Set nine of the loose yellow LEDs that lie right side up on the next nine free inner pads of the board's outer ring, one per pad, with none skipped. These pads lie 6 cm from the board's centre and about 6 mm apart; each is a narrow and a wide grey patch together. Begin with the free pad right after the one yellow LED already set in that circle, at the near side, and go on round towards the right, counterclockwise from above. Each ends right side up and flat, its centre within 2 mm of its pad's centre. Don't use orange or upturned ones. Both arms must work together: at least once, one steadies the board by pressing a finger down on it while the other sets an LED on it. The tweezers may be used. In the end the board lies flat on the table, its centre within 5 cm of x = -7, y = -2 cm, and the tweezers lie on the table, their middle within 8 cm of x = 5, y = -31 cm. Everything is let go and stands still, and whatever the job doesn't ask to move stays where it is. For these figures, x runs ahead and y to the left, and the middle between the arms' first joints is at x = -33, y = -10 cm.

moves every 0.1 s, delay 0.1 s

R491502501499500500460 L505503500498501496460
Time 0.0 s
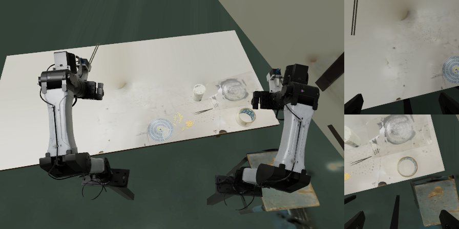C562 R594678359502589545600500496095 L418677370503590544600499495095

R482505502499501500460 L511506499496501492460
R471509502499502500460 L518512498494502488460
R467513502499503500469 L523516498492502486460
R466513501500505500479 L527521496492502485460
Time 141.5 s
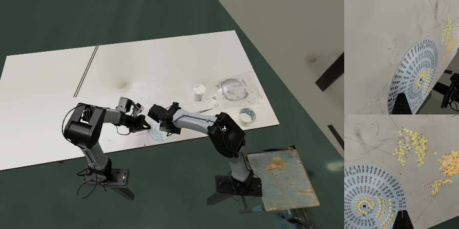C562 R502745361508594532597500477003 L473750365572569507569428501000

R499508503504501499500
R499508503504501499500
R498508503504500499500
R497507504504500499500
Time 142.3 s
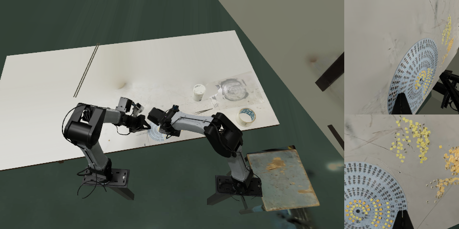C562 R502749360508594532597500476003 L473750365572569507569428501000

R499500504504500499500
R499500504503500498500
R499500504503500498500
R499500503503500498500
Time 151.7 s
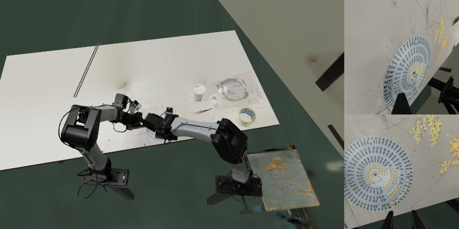C562 R494740354504593536598503483024 L470747366572569506569428500000

R507507511500523496500 L501510499
R514509507500515496500 L500509496
R518510505500508496500 L500510493498499502500
R515509504500504496500 L499510492497499502500
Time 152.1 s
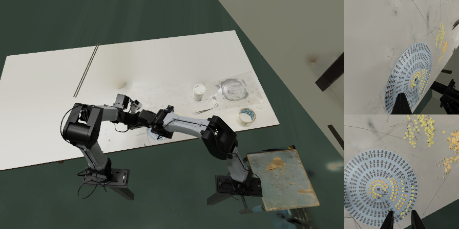C562 R495742356511594534594502465024 L470748368573568508569427499000

R512510503500502497500 L499510492497499502500
R508509504 L499510491497499502500
R507509504 L499510491497499502500
R506508504 L499509491497499502500
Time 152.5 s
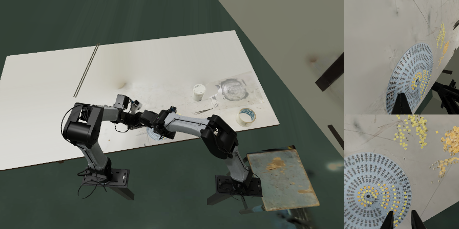C562 R497745357512594533593500464024 L471748368573568508569427499000

R505506503 L499510492497499502500
R504505502 L499510492497499502500
R504503502 L499510491496499502500
R504502502 L499509491496499502500
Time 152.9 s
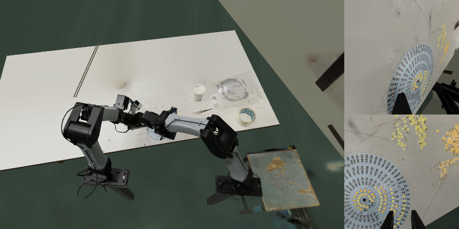C562 R498747357512594533593501464024 L471749368573568508569427499000

R504501502 L499508491496499502500
R504501502 L499508491497499502500
R505501502 L499508491497499502500
R505501502 L499506493497499502500
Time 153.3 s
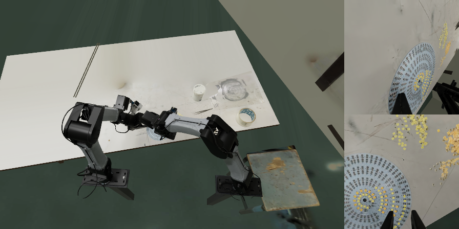C562 R498747357512594533593501464024 L470750367572569508569428500000

R504501502 L499503496
R503501501 L499502498
R502501500 L499502498
R501501499 L499502498
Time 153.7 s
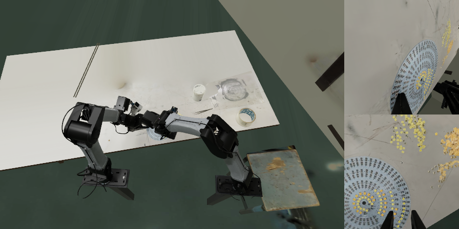C562 R498747358513593534593501463024 L471750367572569507569428501000

L499502498
R501501499 L499502498
L499502498
L498502498
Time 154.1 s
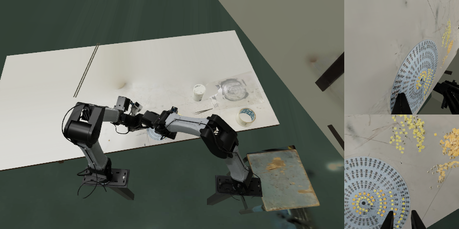C562 R499747358513593534593500463024 L471750367572569507569428501000

L499502498
L499502498
L499502498
L499502498
R498502501501500502486 L499501499
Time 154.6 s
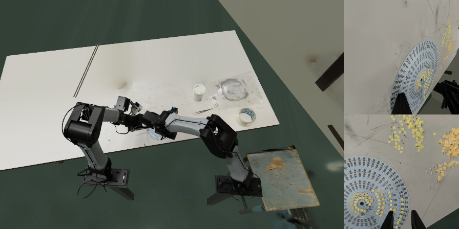C562 R499747357514593534593499463024 L471750367572569507569428501000

R497505503502500503486 L500501499
R497505503502500503492
R498506502
R498505502501500501500
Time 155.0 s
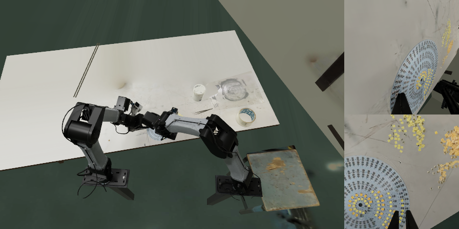C562 R499749357513593534593500464011 L471750367572569507569428501000

R499505502
R500506501
R500505501
R500505501
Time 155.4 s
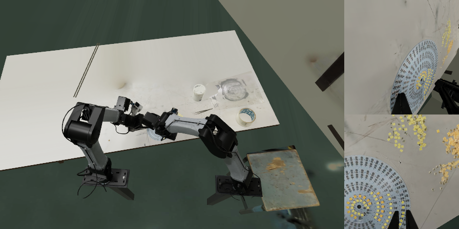C562 R499750357513593534593500464011 L471750367572569507569428501000

R500505501500500500500
R499505501
R500504501
R499503502
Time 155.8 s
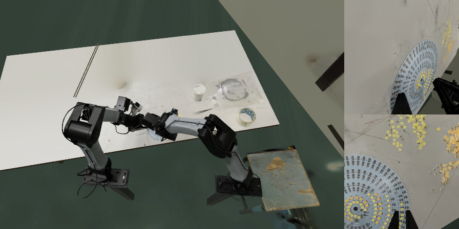C562 R499751357514593533593499464011 L471750367572569507569428501000

R499501502
R499501502
R499501502
R499501502
R499501501
hold
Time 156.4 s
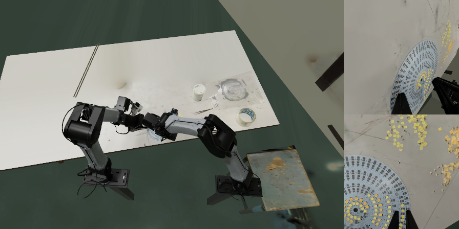C562 R499751358514593534593500464011 L471750367572569507569428501000

hold
hold
R500501500500500500495
R500501500500500500495
R501501499500500499495
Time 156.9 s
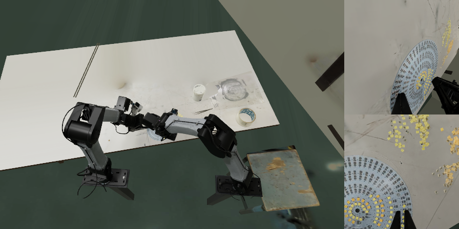C562 R499752358513593534593501464003 L471750367572569507569428501000

R502500498
R502500498
R502500498
R502500498499500499506
R502501498
R502501499
R501500498
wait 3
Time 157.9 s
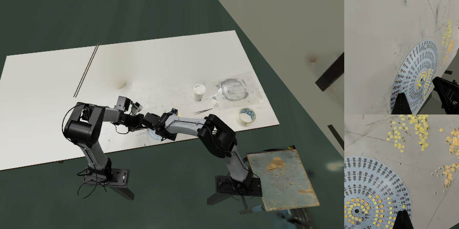C562 R499752358514593534593500464003 L471750367572569507569428501000

hold
R497487501502500503500
R494474503504500506500
R492465505505500508500
R490456507507500511500
R498462509503505506500
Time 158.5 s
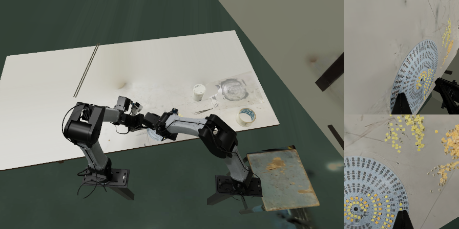C562 R500748358513593535593501464003 L471750367572569507569428501000

R508473510499510499500
R508483510498510497500
R504497505499507498500
R500507497499504499500
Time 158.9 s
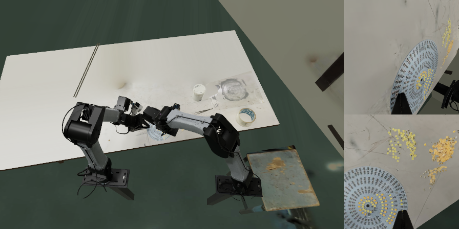C562 R502742360517593532590498457003 L471750367572569507569428501000

R494509496
R492507498502501502500
R491507498502501503500
R491507500502500503500
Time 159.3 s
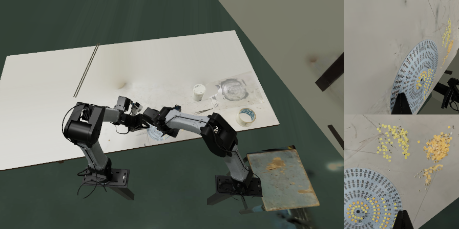C562 R503745358520593530590495456003 L471750367572569507569428501000

R490508502503501504500
R489508502503500504500
R489508502503500504500
R489507503503500504500
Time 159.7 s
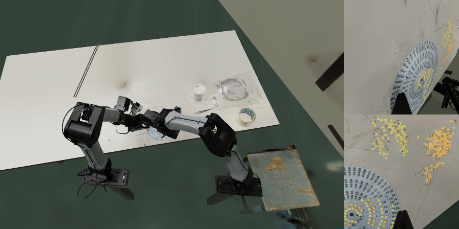C562 R503748358521593530589495455003 L471750367572569507569428501000

R489504504503500504500
R490502503503500504500
R491499503503500504500
R491499503503500504500
